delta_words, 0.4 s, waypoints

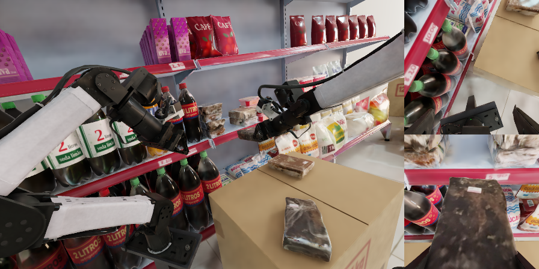R 205 238 619, -36 54 76, 90 0 43, 76. L -116 170 445, 36 82 45, 78 0 -63, 92. Camera 827, -6 30 95, 98 18 0

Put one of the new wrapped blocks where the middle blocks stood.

R left 10 up 42 away 10 tipaway 5 ccw 2 tipleft 3 close 41 L right 0 tipaway 0
